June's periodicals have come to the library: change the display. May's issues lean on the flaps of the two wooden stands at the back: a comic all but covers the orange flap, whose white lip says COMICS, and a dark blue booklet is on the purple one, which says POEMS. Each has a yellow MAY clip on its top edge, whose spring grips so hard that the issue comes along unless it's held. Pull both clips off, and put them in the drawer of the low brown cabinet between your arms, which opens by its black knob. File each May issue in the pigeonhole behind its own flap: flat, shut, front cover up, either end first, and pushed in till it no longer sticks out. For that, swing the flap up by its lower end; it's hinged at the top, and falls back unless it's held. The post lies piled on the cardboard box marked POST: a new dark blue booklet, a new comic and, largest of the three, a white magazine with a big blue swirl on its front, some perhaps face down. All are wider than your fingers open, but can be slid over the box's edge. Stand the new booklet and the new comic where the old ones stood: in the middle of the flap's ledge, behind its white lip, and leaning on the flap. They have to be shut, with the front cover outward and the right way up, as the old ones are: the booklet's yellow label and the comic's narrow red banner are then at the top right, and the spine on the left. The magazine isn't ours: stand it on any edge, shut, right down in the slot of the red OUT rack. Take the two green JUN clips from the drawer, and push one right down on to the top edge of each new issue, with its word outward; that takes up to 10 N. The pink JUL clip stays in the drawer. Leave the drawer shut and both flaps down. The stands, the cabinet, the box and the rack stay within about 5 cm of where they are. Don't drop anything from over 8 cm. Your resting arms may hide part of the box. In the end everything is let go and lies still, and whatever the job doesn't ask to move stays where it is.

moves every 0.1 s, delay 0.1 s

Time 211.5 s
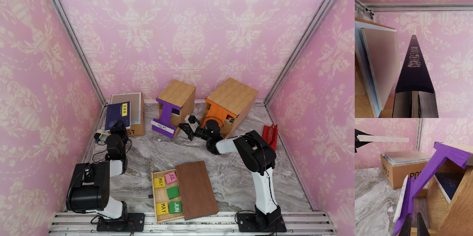C551 R501681390412512547546493588011 L426666384485502599501400502010

R494475488471498507509 L534456498509508500490
R492480491473498507506 L540465498509509500490
R491481493476498506500 L539472498509508499490
R490481493477498506506 L538471496511508499490
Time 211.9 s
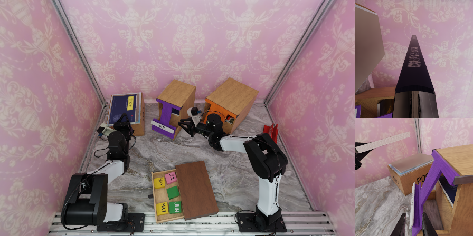C551 R501673389411516544546517587019 L439658384497496600501400496010

R488478491478498507506 L538466494514507499490
R487475491480498507500 L537462493516507499490
R487475490481497507507 L538463493517507499490
R488475490481497507507 L538465493517507498490
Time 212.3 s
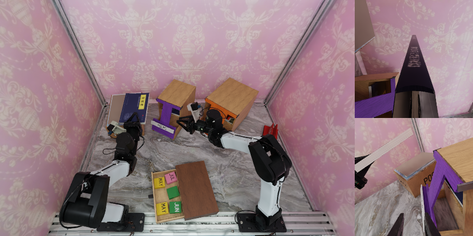C551 R499667388410518540544535583028 L453653382508488599500401488010

R489476490481497507500 L538468494516507498490
R489474488479496509507 L524471495513504498490
R488471486477496510507 L509472497511501498490
R489470485475495511509 L499475498509499498490
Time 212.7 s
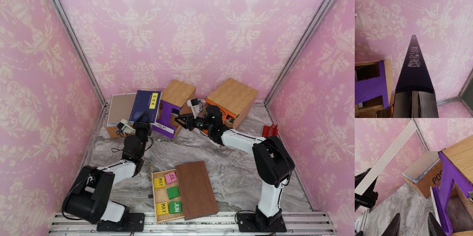C551 R497662387408518535539553575037 L463650380516481597499402481011

R489469484475495512506 L498479499508498498490
R489470484475494513506 L498481500507499498490
R489472484475494513500 L498482500506499498490
R488472485475494514500 L498484500505499498490
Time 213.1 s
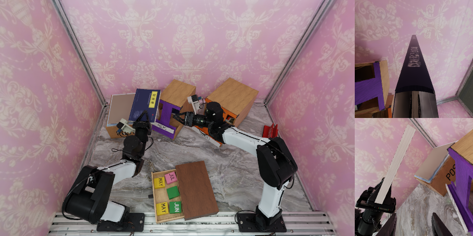C551 R495656384405515529530574561045 L463649380515479597499402479011

R488471485476494515500 L500485500505499498490
R484469486477493516500 L499485500505499498490
R480466487479493517500 L499485500505499498490
R476470492485494514500 L498484501505499498490
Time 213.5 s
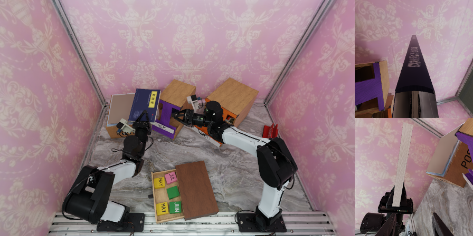C551 R492652381403509522517590541045 L463649380514479597499402479011

R475479496490496510500 L499484501505499498490
R477491500494497506500 L499485501505499498490
R479502503495498503500 L499485500505499498490
R482505504496499501500 L499485500505499498490
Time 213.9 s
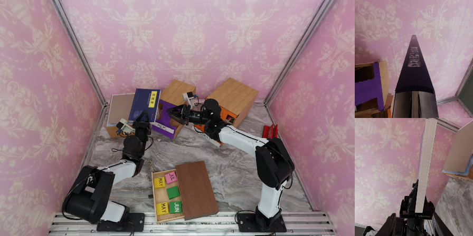C551 R487646379402502517508593535045 L463649380514478597499402478011

R483504505497499501500 L499485500505499498490
R484502504 L499485500505500498490
R484504505497500501500 L499485500505500498490
R484506505497501500500 L499485500505500498490
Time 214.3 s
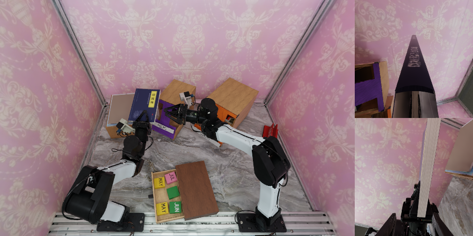C551 R484644379401501516506594534045 L463649380514478597499402478011

R487507505497501500500 L500485500505500498490
R490507505 L501485500505500498490
R492508505 L501486500505500499490
R492508505 L500489500504500499490
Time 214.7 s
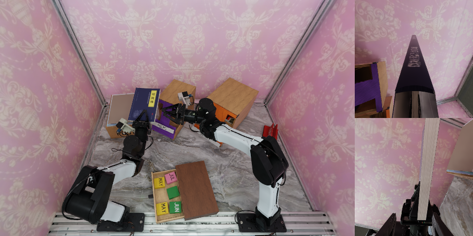C551 R482644379401500516506594534045 L463647380514477596498403477011

R492508505 L499490500503500499490
R493508504 L500491501503500499490
R495505503 L500491501503500499490
R495504502 L501491500503500499490
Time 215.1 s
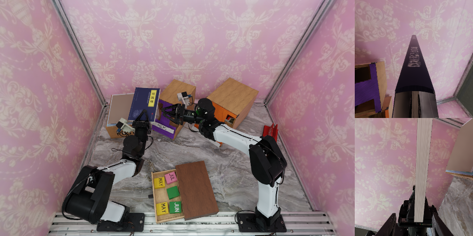C551 R482645380401501516506594533045 L463647380514477596498403477011

R495504502 L501491500503500499490
R495504502 L501491500503500499490
R495504502 L499491501503500499490
R495504502 L499491501503500499490
R496505502 L500492501
R498504501 L501494500
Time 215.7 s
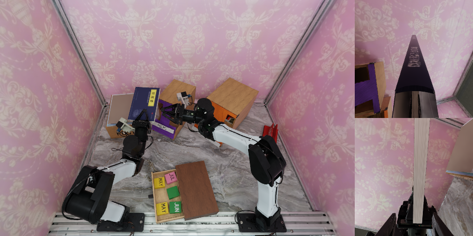C551 R480646380401501517506594533045 L463646380514476596498403476011

R499503501 L501494500
L501495500
L501495500
L500495500
L500495501
L501495500
L501495500
L501495500
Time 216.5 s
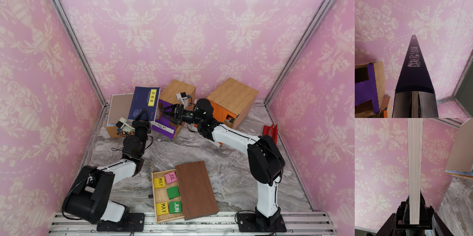C551 R480647381401501517506595532045 L463646380514475596498403476011

L500495501
L500495500
L501495500
R490500501 L501495500
R482501502 L501495500
R477503502 L500495501
R484505501 L500495500
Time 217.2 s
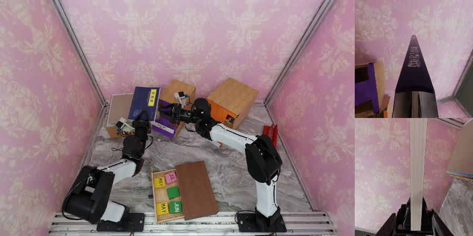C551 R475646381401500516505594533045 L463646380514475596498403476011

R489505502498501500500 L500495500
R491503503 L501495500
R490501503 L501495500
R490501502 L501495500
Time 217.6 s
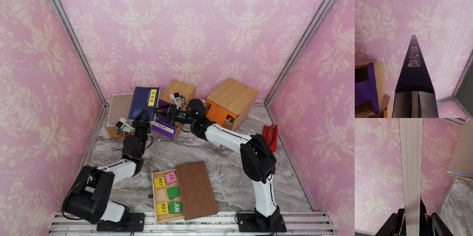C551 R471647381401500516506595531045 L463646380514475596498403476011

R491501501 L501495500
R492502502 L501495500
R492502502 L501496500
R494503502
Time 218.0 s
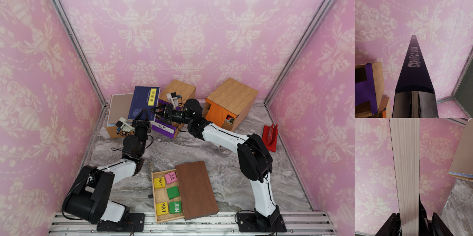C551 R468647381401500517505595532045 L463645380514474596498403474011

R496503502499500499460
R499502501499500500460
R500501501499500500476
R501504501499500499490
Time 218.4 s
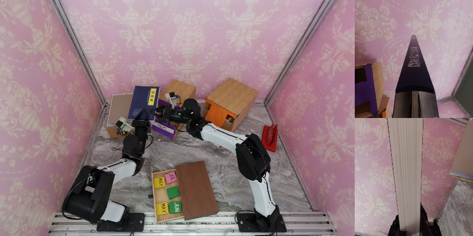C551 R467647381401500516505595532011 L462645381513475596498403475011

R501504501499500499490
R501504501499500499490
R501504501
R501504501
R501504501
R501504501
R500504501
R500503501
R500504501
R501503501
R501503501
R500504501
R501503501
R500503501
R500504501
R501504501
R501504501
R500504501
R500503501
R501503501
R501504501
R500504501
R501504501
R501503501
R501503501
R501504501
R500504501
R501503501 L500499500500500500518
R501504501 L500499500500500500518
R501503501 L500500500500500500514
L500504502
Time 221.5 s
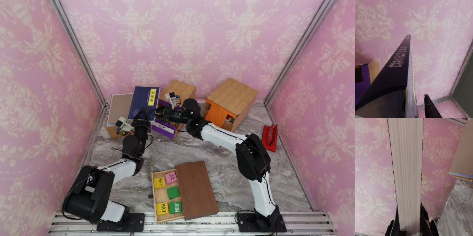C551 R467648381401501516506595531011 L462644380514472595497404473027

L500504502
L500505502
L498509488498499501513
L496514474498499501513
L496518471497499501507
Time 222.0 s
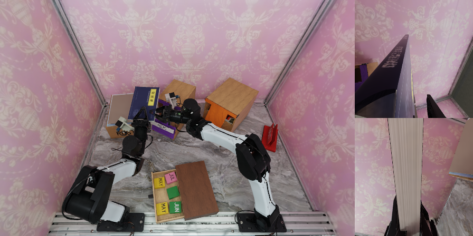C551 R467648381401502515506595530011 L462644377514471595496404471039

L493524469493498501507
R501498503 L489529470491497502507
R502498505501502501490 L490529477490496502500
R502498505502503501490 L492527491490496502500
